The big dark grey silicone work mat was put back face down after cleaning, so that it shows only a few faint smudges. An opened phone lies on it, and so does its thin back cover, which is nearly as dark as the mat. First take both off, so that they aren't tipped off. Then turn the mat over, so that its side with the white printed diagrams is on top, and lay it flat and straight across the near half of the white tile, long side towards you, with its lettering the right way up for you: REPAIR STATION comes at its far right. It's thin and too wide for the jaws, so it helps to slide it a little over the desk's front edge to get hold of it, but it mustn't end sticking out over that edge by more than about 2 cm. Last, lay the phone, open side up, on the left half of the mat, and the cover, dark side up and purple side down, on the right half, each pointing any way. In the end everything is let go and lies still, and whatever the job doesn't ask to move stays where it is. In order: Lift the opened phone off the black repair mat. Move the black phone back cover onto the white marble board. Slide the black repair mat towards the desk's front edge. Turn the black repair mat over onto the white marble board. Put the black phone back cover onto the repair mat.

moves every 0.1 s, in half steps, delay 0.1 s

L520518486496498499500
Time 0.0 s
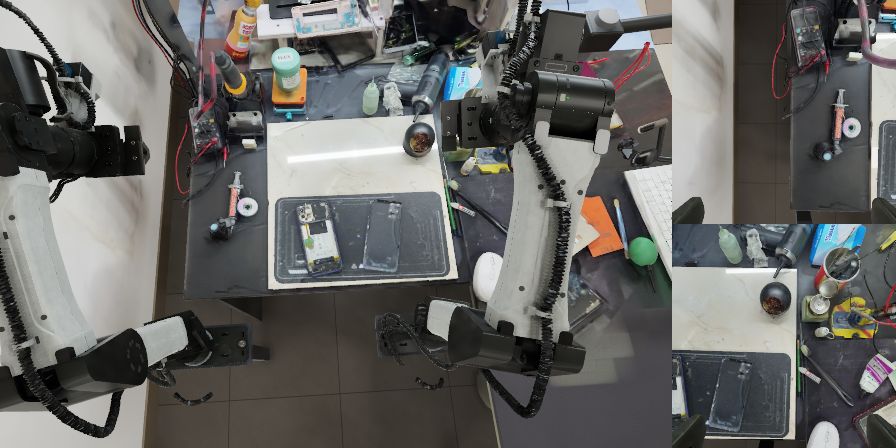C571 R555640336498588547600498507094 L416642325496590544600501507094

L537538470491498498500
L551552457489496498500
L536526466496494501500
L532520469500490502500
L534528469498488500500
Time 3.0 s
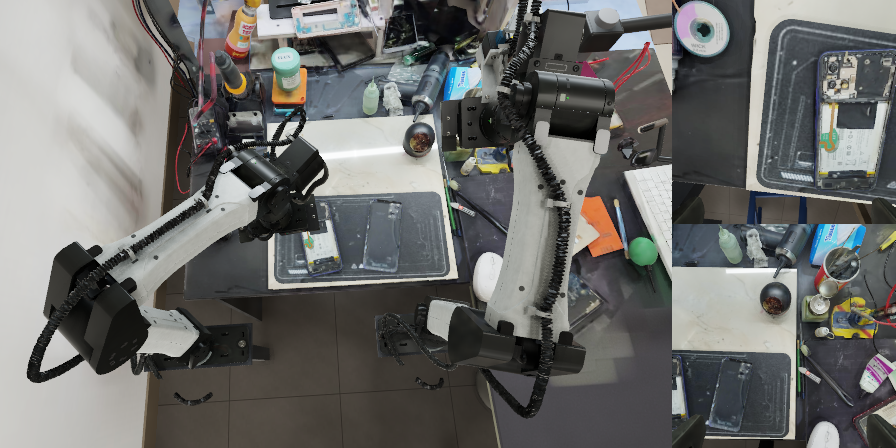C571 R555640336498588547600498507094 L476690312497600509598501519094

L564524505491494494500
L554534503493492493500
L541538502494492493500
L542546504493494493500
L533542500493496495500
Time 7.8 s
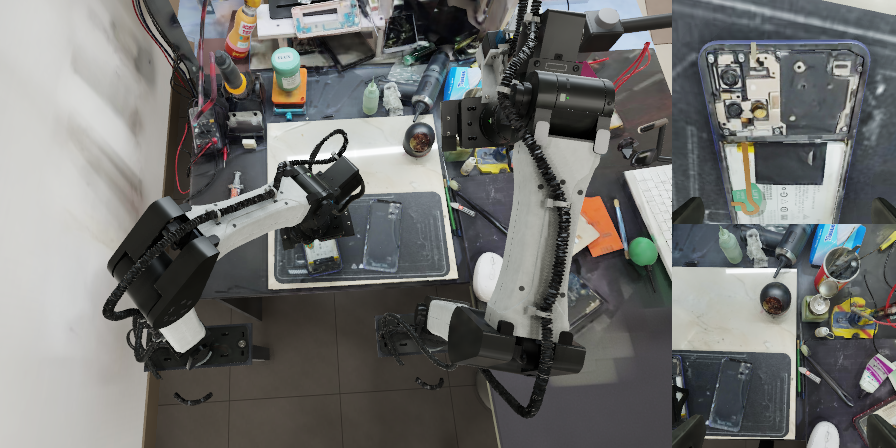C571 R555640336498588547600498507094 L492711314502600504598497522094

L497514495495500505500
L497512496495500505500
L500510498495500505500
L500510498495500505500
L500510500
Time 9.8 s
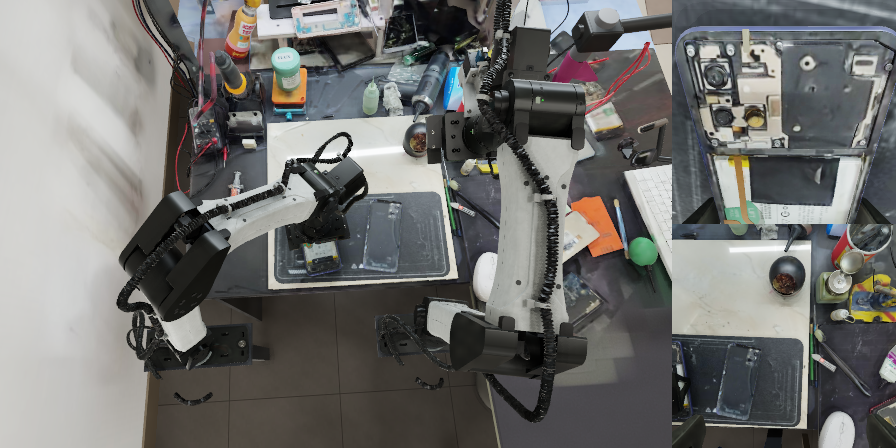C571 R550650333496593537600501507094 L491711313498600499598502522074

R477544478498514498500 L458412492504502497490
R470558473492514500500 L445404493504504497490
R478546480494512499500 L450418496504506497490
R478548482496514499500 L435438493502508498490
R476552480496514499500 L424454489500510500490
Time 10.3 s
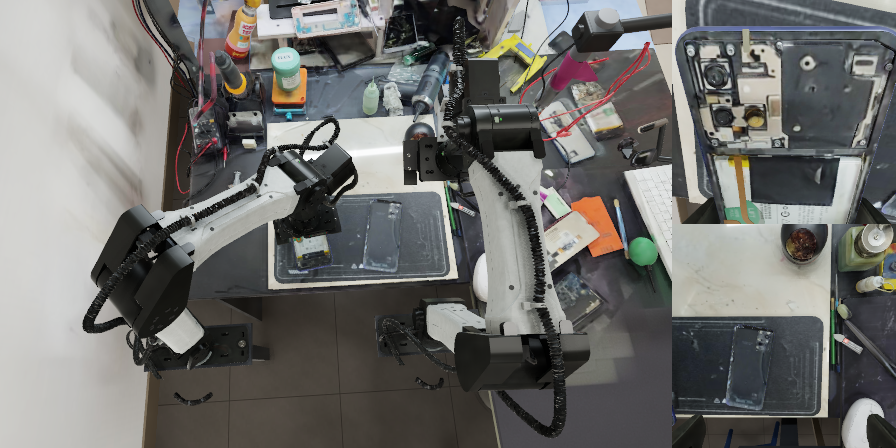C571 R544662328497596528600502503094 L486700312499600500598501522074

R468562474492512500500 L409460486500510500490
R478546482494512499500 L423464485502510500490
R478548482496514499500 L427466484502512500490
R474554481494514499500 L425468484502514500490
R468568474490514500500 L413468483502514500490
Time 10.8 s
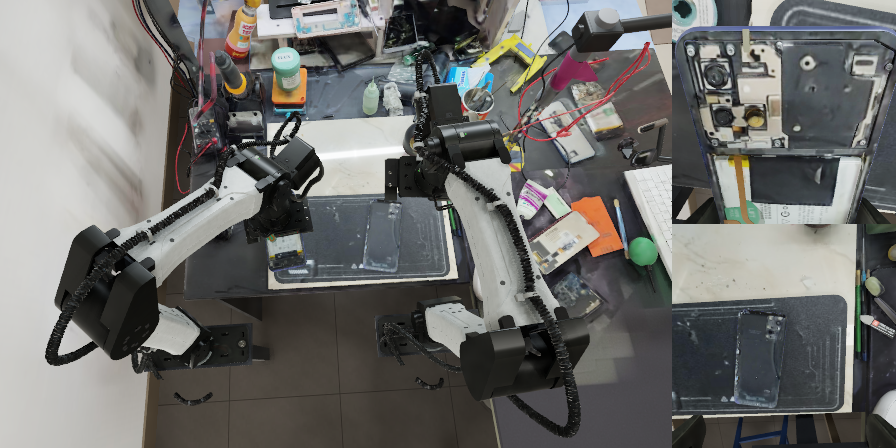C571 R538674323498598519600503498094 L473696311499600500598501520074

R478550480494512499500 L427470484502512500490
R478552482492514500500 L427470482502514500490
R474560481490514500500 L425472483502516500490
R466576474486512501500 L412472481502516500490
R473564477485510499500 L429472482502514500490
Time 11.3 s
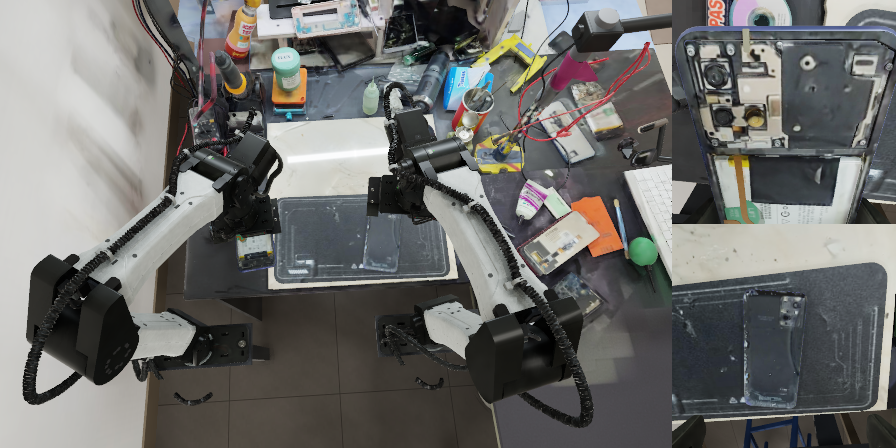C571 R531685318498599512600503493094 L458694310499600500598501519074

R478564482490510500500 L429472480502516500490
R479568486492510502500 L424474479500518500490
R480576484490510502500 L416474476500516500490
R483560487492508502500 L436476478500516500490
R487546495496506503500 L451478477502518500490
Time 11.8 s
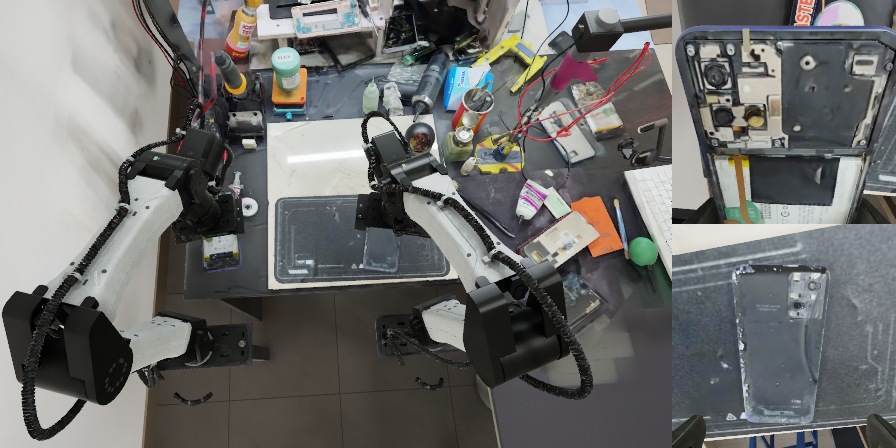C571 R528699314500600504599501488094 L443691309500600500599500517074

R489538498 L457480478502518498490
R493540493 L455480479502514498490
R496538491 L462480481502514498490
R496532491 L472482481502514498490
R496526491 L478482482502512498490
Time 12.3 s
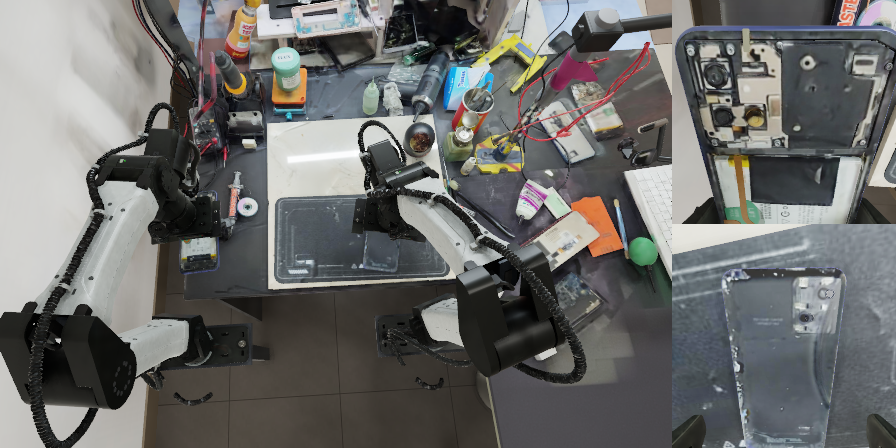C571 R527706315499600505599502486094 L435690308500600500599500513074

R496524489 L480482484502510498490
R497524486 L483482485504508497490
R497524486 L483480485504508497490
R497524486 L485480487504508497490
R497518486 L491480487504508497490
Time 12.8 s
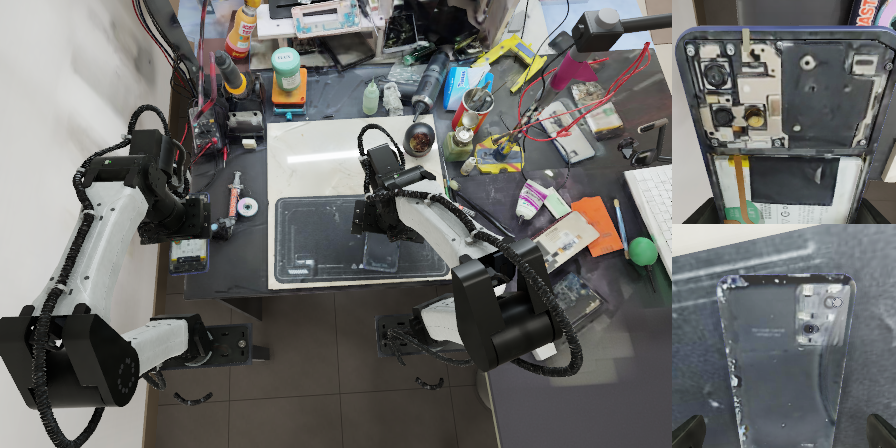C571 R527709316499600506599502486094 L430690307500600499599500510074

R497514484 L496482489504506499490
R499510484 L500482490504506499490
R498510482494498499500 L500482490504504499490
R500510482494498499500 L500482490504504499490
R500510482494498499500 L500482490504504499490
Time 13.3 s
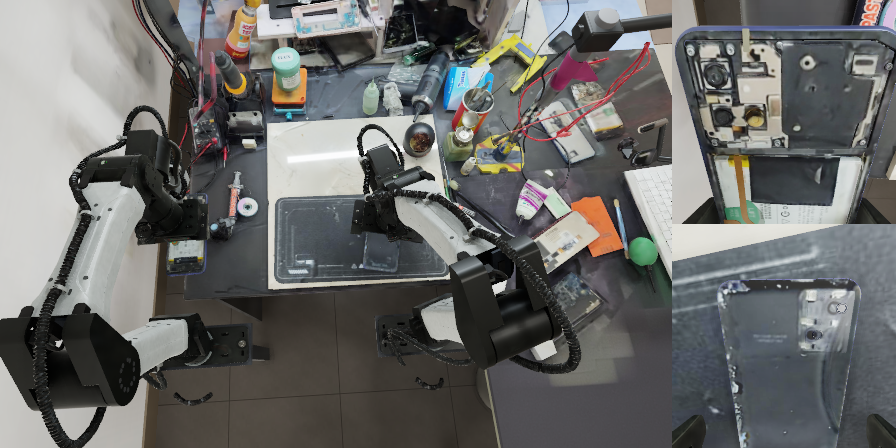C571 R526709316498600506599502486094 L430690307500600498600500509074

R500510482494500499500 L500482490506504499490
R500510482494500499500 L500482490504504499490
R500510482494500499500 L500484492
R500508482494498499500 L498488492
R500508482494498499500 L499488494
R500508482494498499500 L499488496
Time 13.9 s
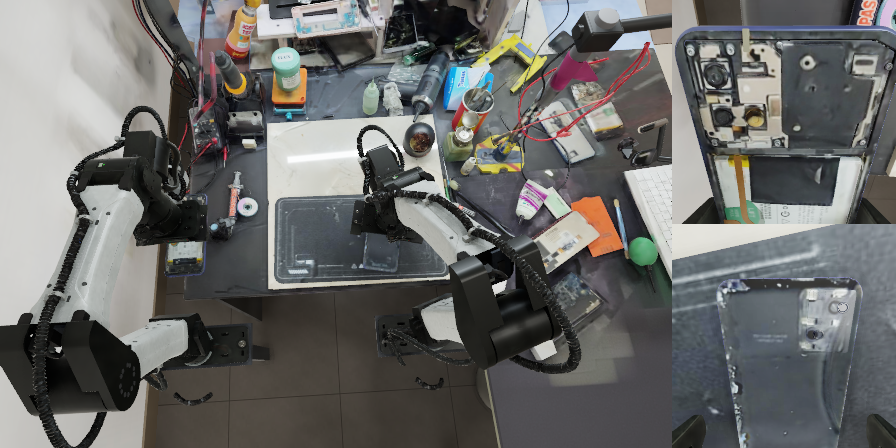C571 R526710316498600506599502486094 L430689306500600499600500508074

R500508482494498499500 L499488496
R500508482494498499500 L499488496
R499506484494500499500 L499488496
R500504490 L499488496
R501502494 L500488498
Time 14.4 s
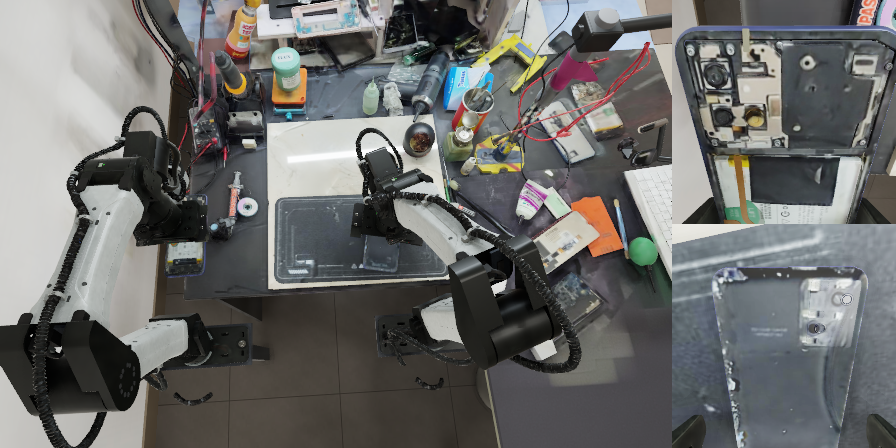C571 R526710315499600505599502487094 L430689306500600499600500508074

R501502496 L500490498
R501502496 L500490500
R501502496 L498492502
R501502496 L498492502
R501502496 L498492502
R501502496 L498492502
R501502496 L500492502
R501500496 L500492502
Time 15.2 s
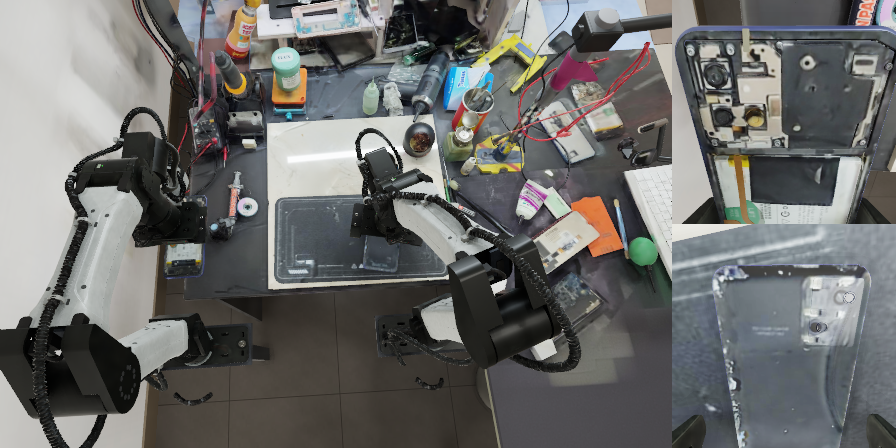C571 R526711315498600505599502487094 L430688305500600499600500507074

R501500496 L501494504
L501496504
L501496504
R503506495496498499500 L501496506
R503512495491498498500 L501496506
R504512497491498498500 L501496504
R504512499491500498500 L501496504
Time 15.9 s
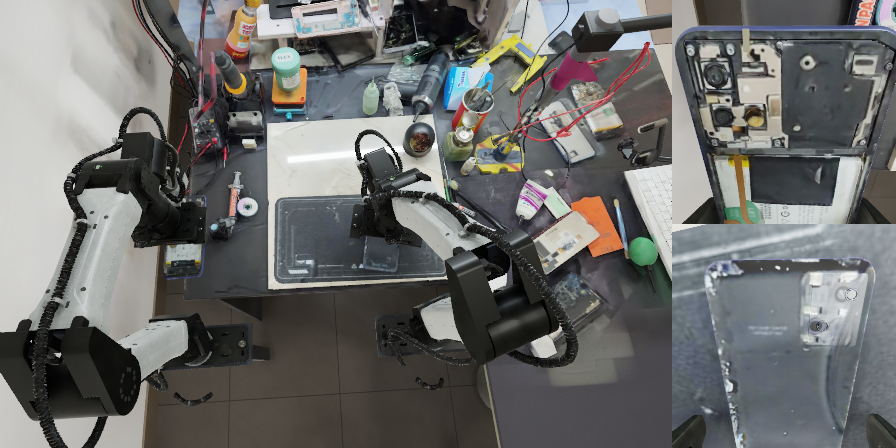C571 R526712314499600502599501486094 L430688305500600499600500507074

R501510504493500497500 L501496504
R499506506 L501496504
R498506509 L501496504
R500500500 L501496504
L501496504
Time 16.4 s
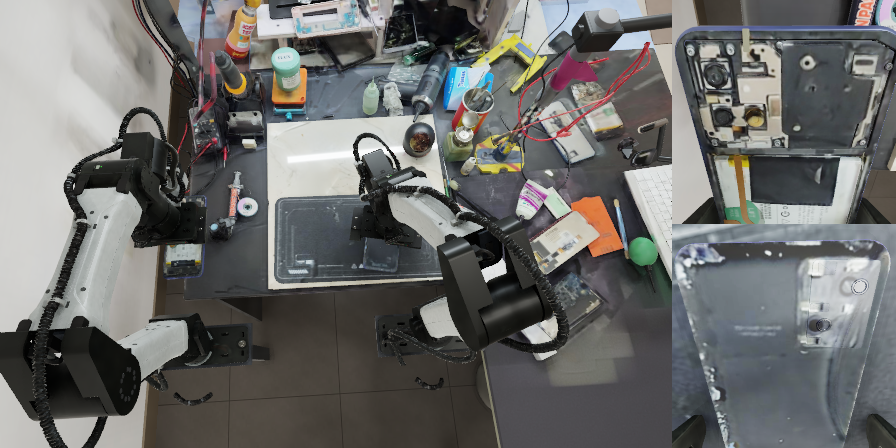C571 R526714313501600497599499486094 L430688305500600499600500507074

L501496504
L501496504
R500500500500500500462
R500500500500500500462
R502500500500500500481
R502500500500500500485
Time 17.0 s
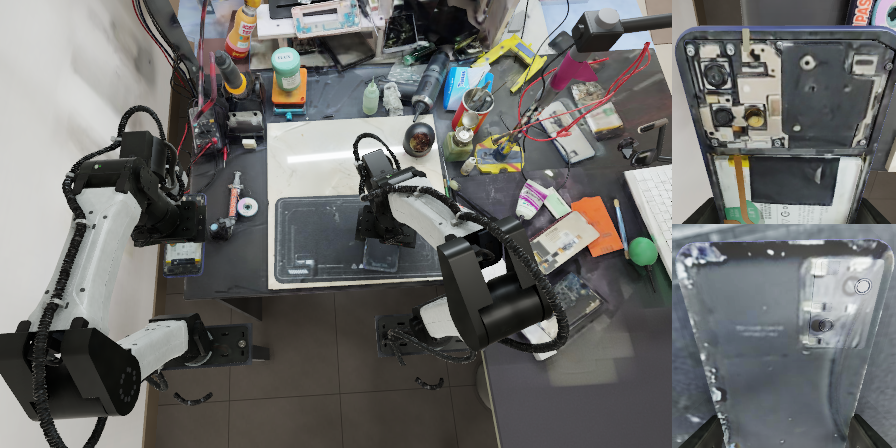C571 R526714313500600497599499486072 L430687306500600500600500507074

R502500500500500500485
R502500500500500500485
R498462509500498500490
R495422517500496500490
R483422546502484500490
R473436571504472501490
R476466564500468498490
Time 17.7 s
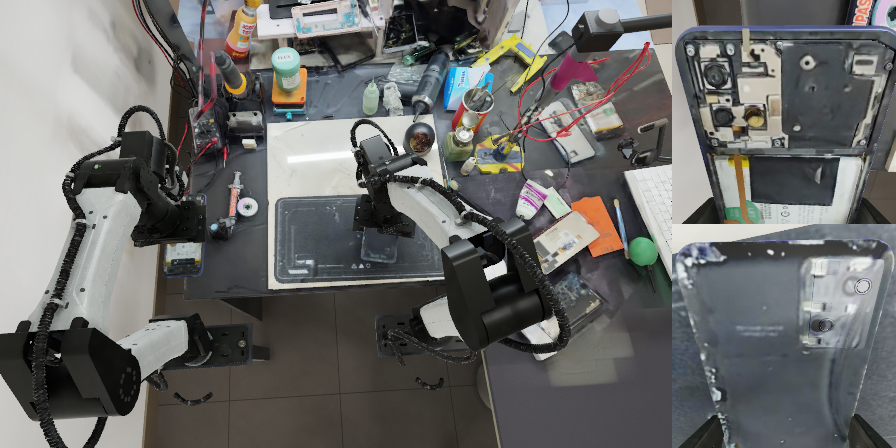C571 R524706318499600499599500488072 L430687306500600500600500507074

R478488562495464497490
R475492568495460497490
R472488575500460498490
R470486582502460500490
R472486581502458500490
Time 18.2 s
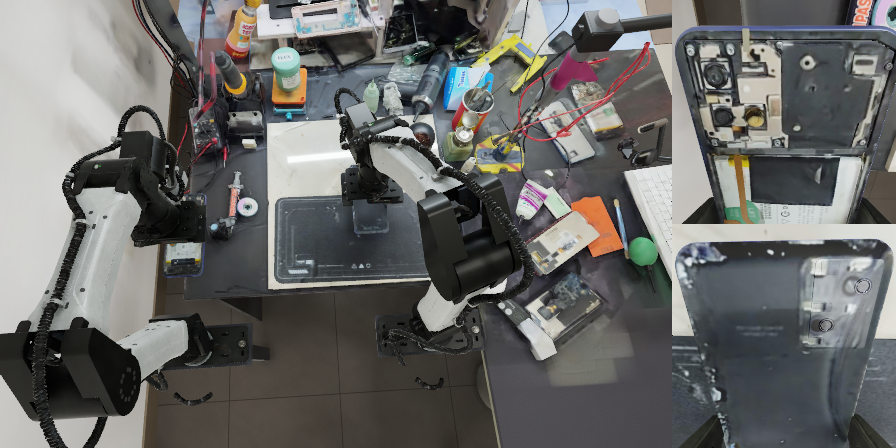C571 R518705332500600497600500508072 L430687306500600500600500507074

R473488579500460500490
R473490579500458498490
R473492577500458498490
R472490575500460498490
R476492574498460498490
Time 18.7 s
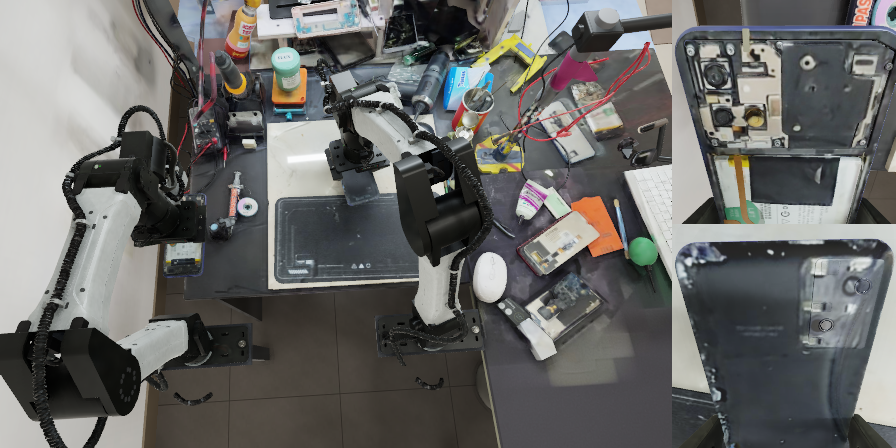C571 R511705349500600499596501530072 L430687306500600500600500507074

R479492568497462496490
R483494557497466496490
R488494541495470497490
R497494525495476497490
R499504516495482497490
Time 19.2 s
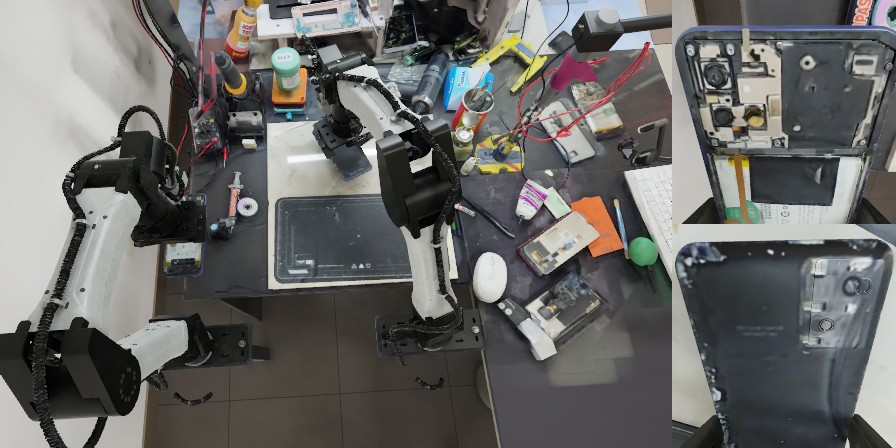C571 R505705362499600500588501547072 L430687306500600500600500507074

R502514510497486496490
R500518510497488496490
R498518513500490498490
R499516516500492498490
R498514521502492500490
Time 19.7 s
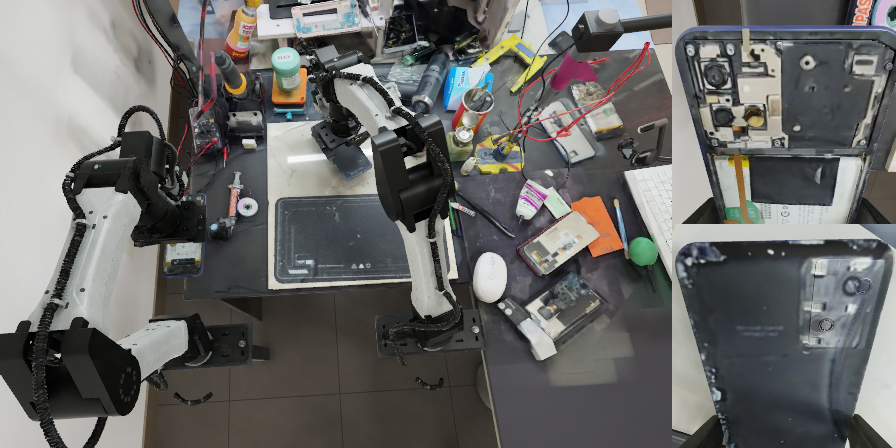C571 R505708362501600497586501551072 L430687306500600500600500507074

R497514525504492499490
R497510525504492501490
R495504526506494501490
R495500526506494501490
R495498524507494503490
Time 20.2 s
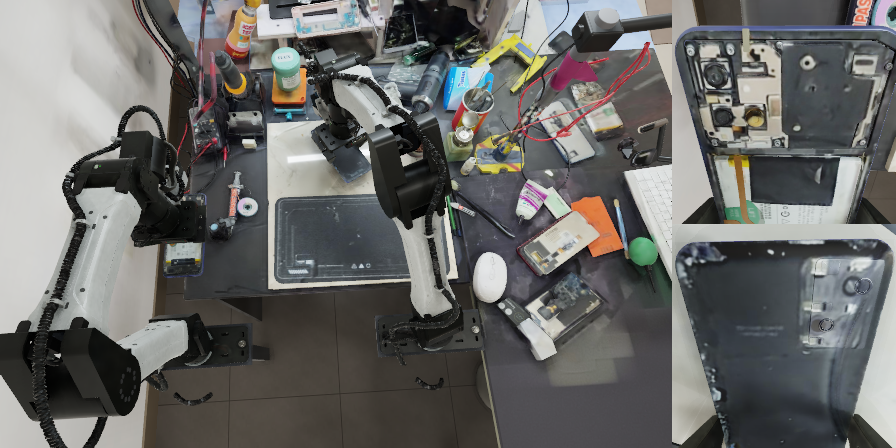C571 R505710363502600495585501553072 L430687306500600500600500507074

R497498523506494501490
R498500521506496501490
R496498521506496501490
R498498521506496501490
R498498521506496501490
R498500521506496501490
R498500521506496501490
R498500521506496501490
R498500521506496501490
R498498521506496501490
R496498519506496501490
R497498515
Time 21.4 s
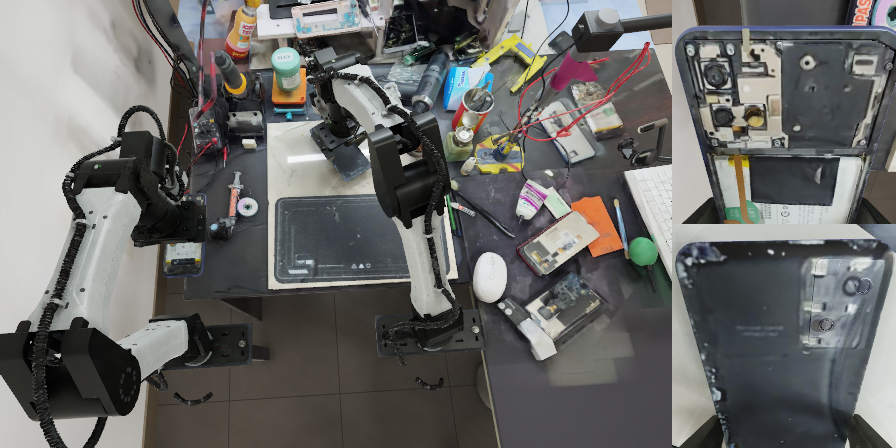C571 R505710364501600496584501554072 L430687306500600500600500507074

R500500512
R500500510
R500500510
R500500510
R500500510
R500500510
R500500508
R500500510
R500500510
R500498510
R500512512
R503526516
R503536516
R504540511
R506530507
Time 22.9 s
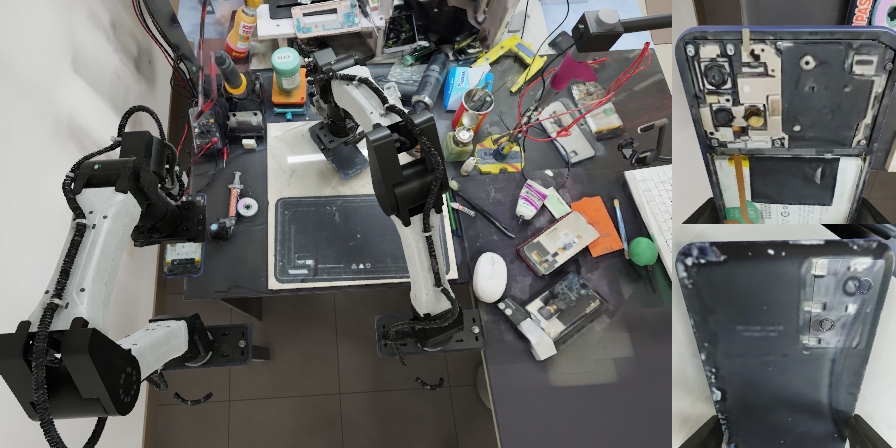C571 R504713366500600498583501555072 L430687306500600500600500507074

R508522500
R508516498500500498522
R509516496498500498522
R509514496498500498516
R509514496
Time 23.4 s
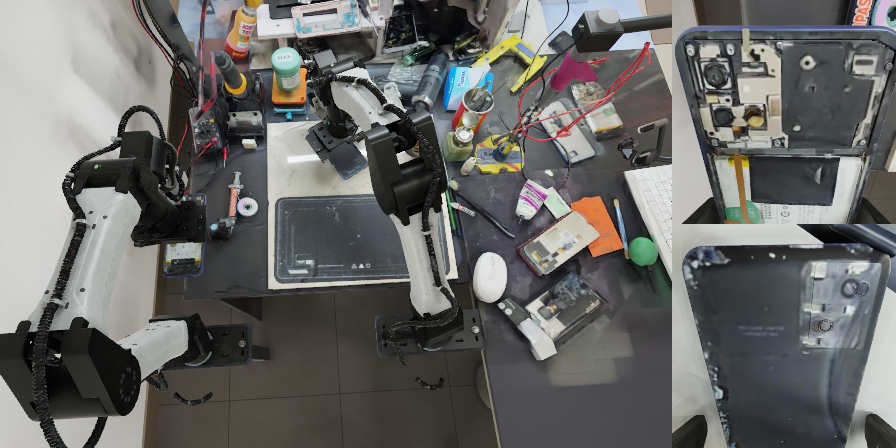C571 R503714367500600499583501555092 L430687306500600500600500507074

R511514496
R511514496
R511480485495496497500
R512444477495490497500
R514444460494474499500
R514442446494462501500
R512442436495452503500
R510446429495446505500
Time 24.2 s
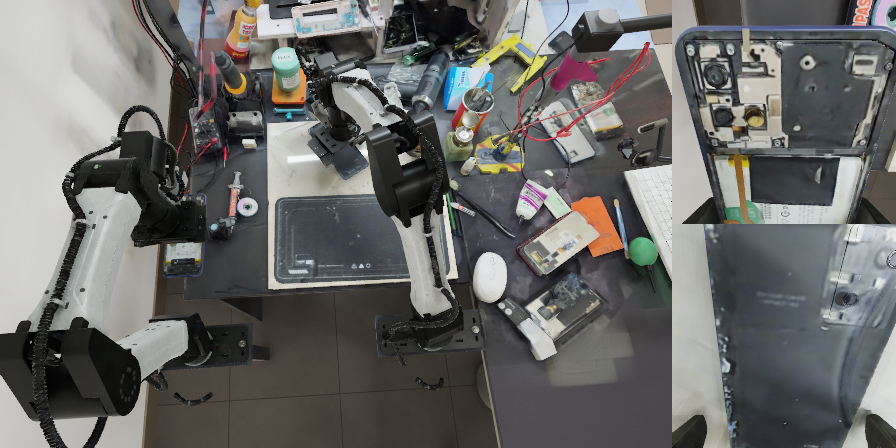C571 R505713363501600496577502564093 L430687306500600500600500507074

R508452427495444507500
R503458426495442507500
R498460429496442509500
R492462432498440511500
R493462434498440513500
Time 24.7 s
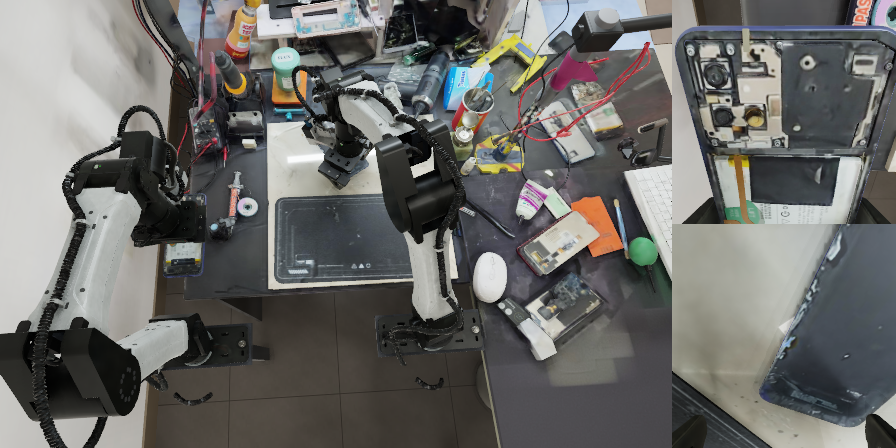C571 R509710350503599489553507585093 L430687306500600500600500507074

R493464436498440513500
R492464438498440513500
R491466436498440513500
R492470438498442513500
R494472442498446513500
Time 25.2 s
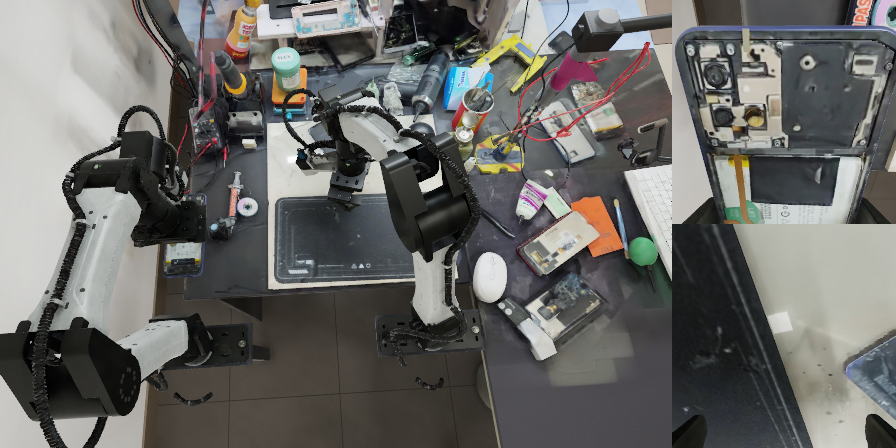C571 R510708337504599485520514597093 L430687306500600500600500507074

R493474456500458512500
R492484471502470510500
R490494482502482510500
R489498486504488507500
R489498488504492507500
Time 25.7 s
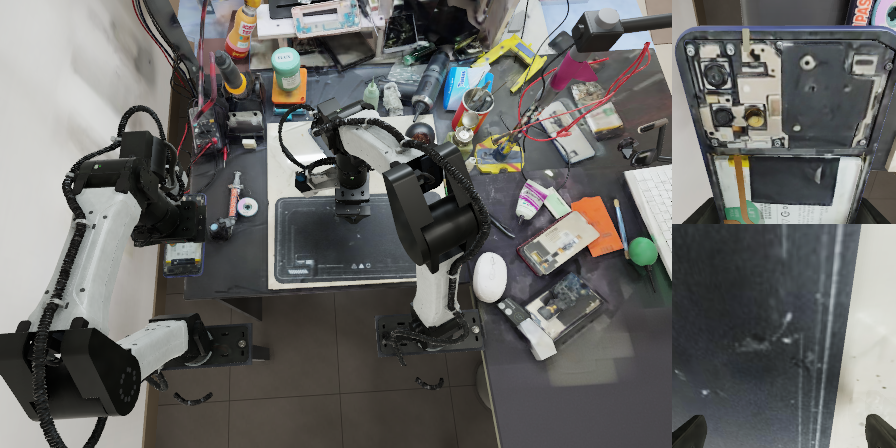C571 R510709331505599484500516599093 L430687306500600500600500507074

R489498488504492507500
R489500488502494508500
R491500487502494508500
R489496488501496506500
R489494488501496506500
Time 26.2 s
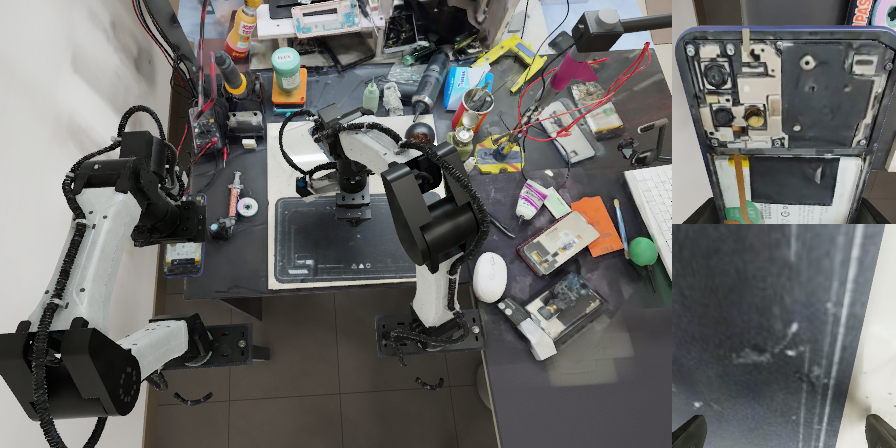C571 R510712331505599485497515599093 L430687306500600500600500507074

R490490490501496506500
R491488487501496506500
R493488487
R493486487
R493486487
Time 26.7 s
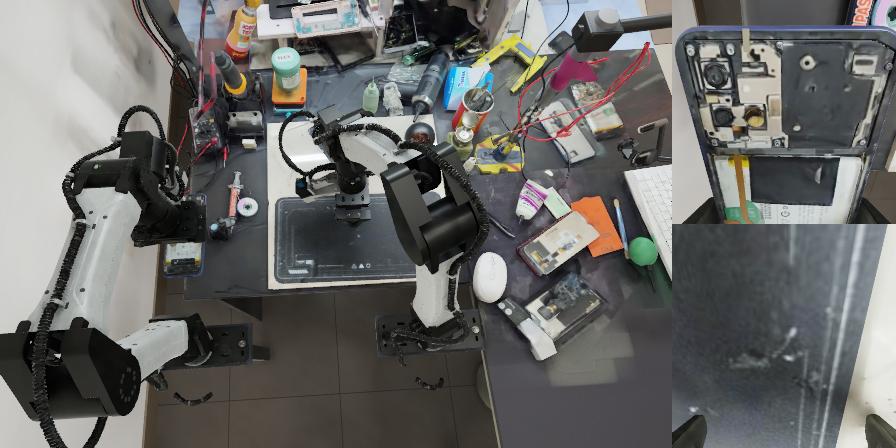C571 R510713331504599486497514599093 L430687306500600500600500507074

R493486487
R493486487
R493486487
R493486487
R492488491
R495490497
R500492498
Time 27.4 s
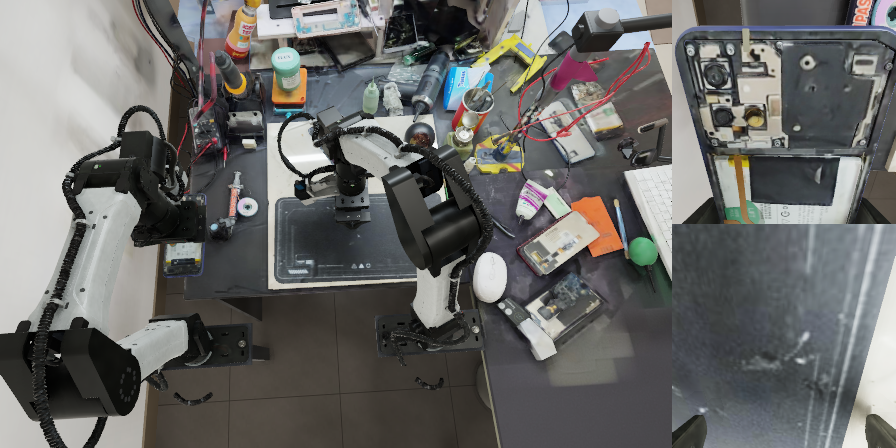C571 R509712330503599486495514599093 L430687306500600500600500507074

R500492498
R500492498
R500492498
R500492498
R500492498
R500494498
R502494498
R502496498
hold
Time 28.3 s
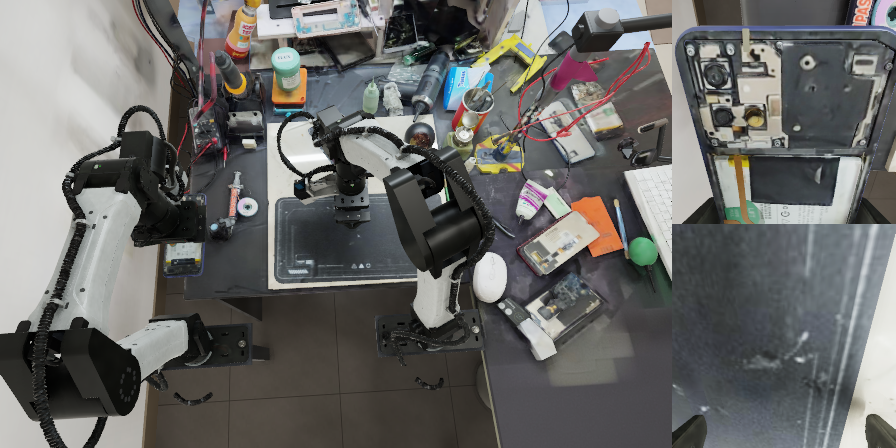C571 R509711330502599486494514599093 L430687306500600500600500507074

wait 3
R506504499496500499500
R510508500
R510508500
R510514498495500497500
R508520498495500495500
R508522498493500495500
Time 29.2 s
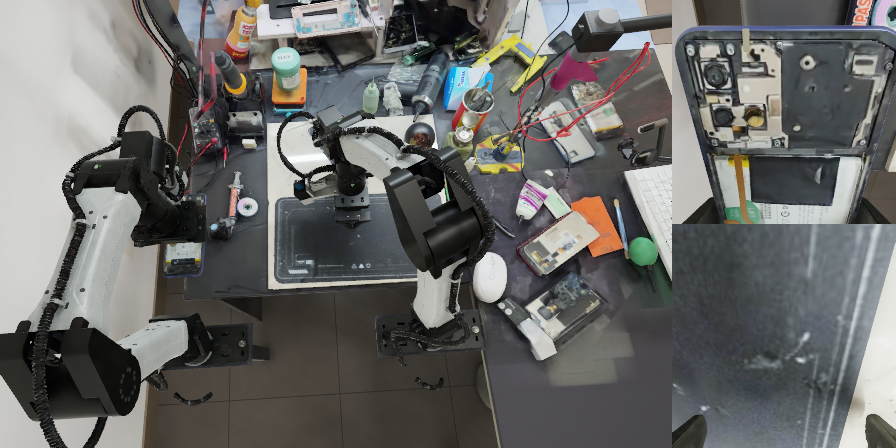C571 R509711330502599486493514599093 L430687306500600500600500507074

R508528498493502495500
R510534498493502495500
R508536498495502495500
R508542498495502495500
R508546500495502497500
R507546503495502497500
R507546505
R500500500500500500500
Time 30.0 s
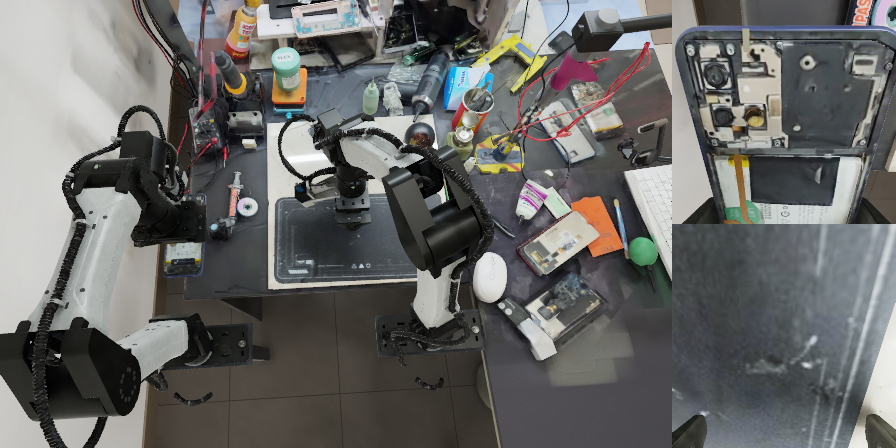C571 R509713329502599486493514599093 L430687306500600500600500507074

hold
R502500500
hold
R504504497
R505506493
R505508483
R503508475
R501508467
R501508457
R504506450
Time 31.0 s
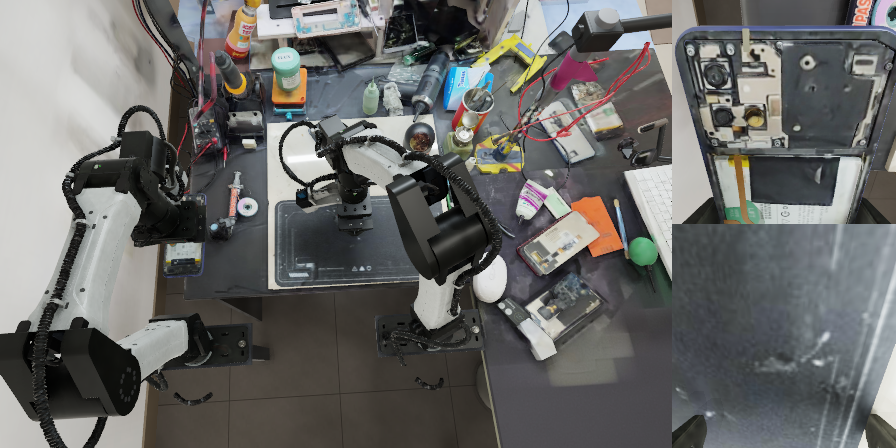C571 R510713325502599487492513599093 L430687306500600500600500507074

R504508448496504499500
R504506448496506499500
R504506450498506498500
R503506465498506498500
R502506481498506498500
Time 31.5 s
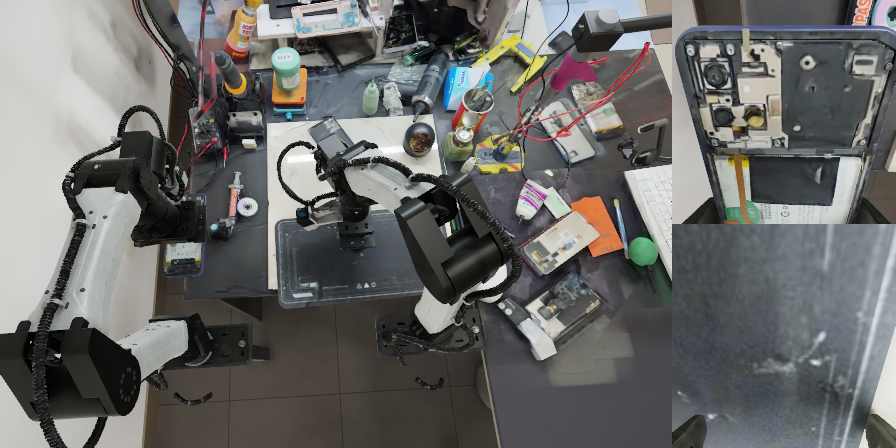C571 R511713316502599487491513599093 L430687306500600500600500507074

R498476492504506499495
R497446495512506500495
R494440473527506501486
R495448454539506500489
R502466440544508497483
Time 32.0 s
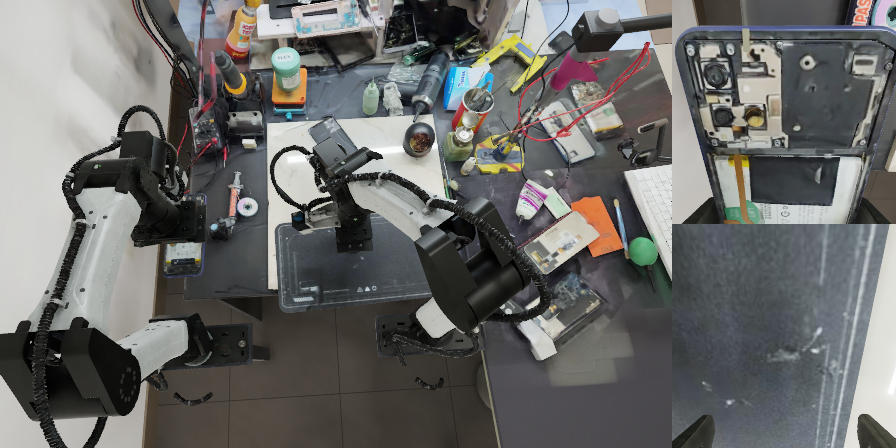C571 R508705312497600496489504599081 L430687306500600500600500507074

R503476446548510496488
R499478464555516497483
R494478471559518500488
R495482475562522502485
R499486476564524505491
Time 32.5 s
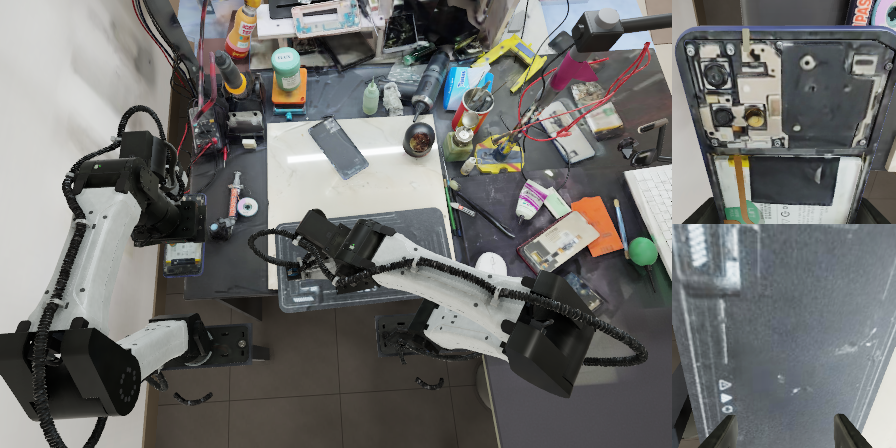C571 R507699294496598522482478596054 L430687306500600500600500507074

R502492481565526507495
R505496485567528511500
R509500486568528513500
R511502485570528514500
R511506485571528516500
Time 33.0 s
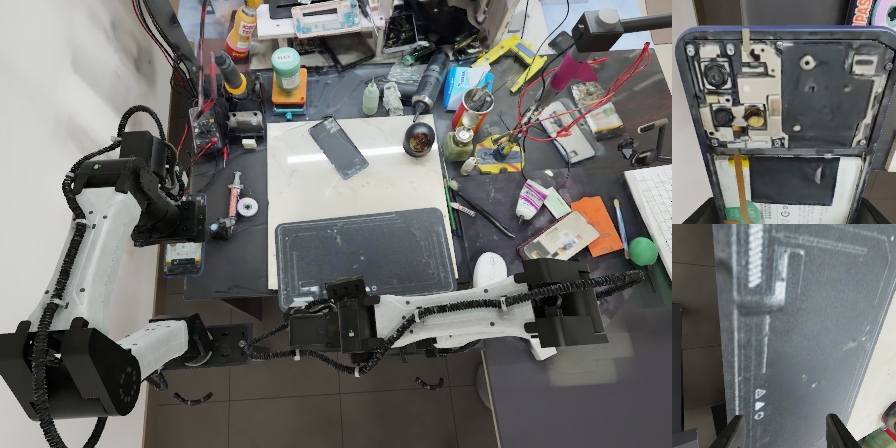C571 R506700281493586551481449584047 L430687306500600500600500507074

R509504484571526520500
R505504487572522524500
R499500486571518527500
R487516498551514529500
R482530510534508528500
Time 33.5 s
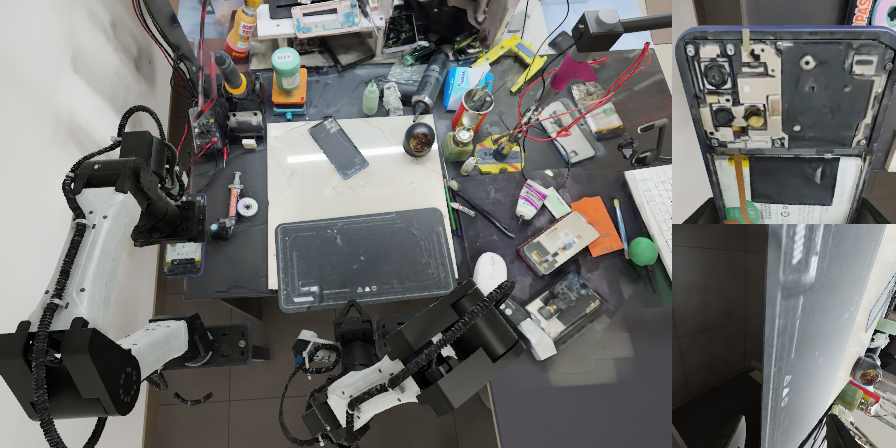C571 R510707273498561579485421560047 L430687306500600500600500507074

R481528518521504524500
R480524531514500520500
R480516543513498516500
R482510551513498512500
R479504537514494507500
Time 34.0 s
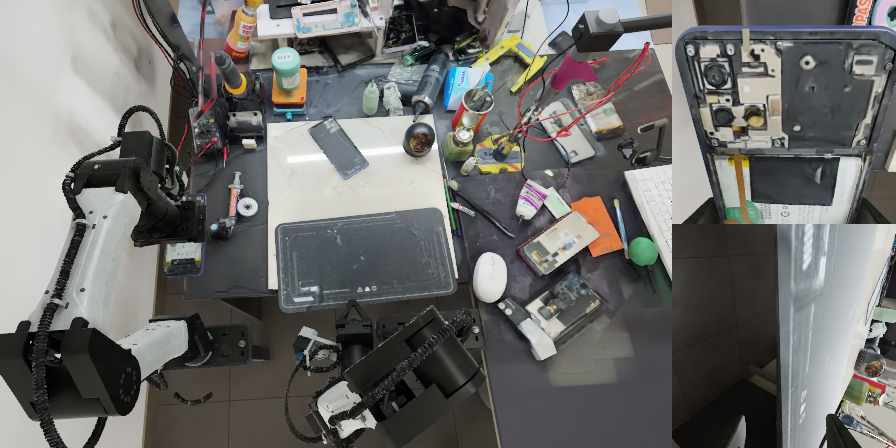C571 R510713276499555583495417555047 L430687306500600500600500507074

R478500531511490506500
R477498529511490506500
R482496534513492505500
R482494532511492506500
R480492531512492508500
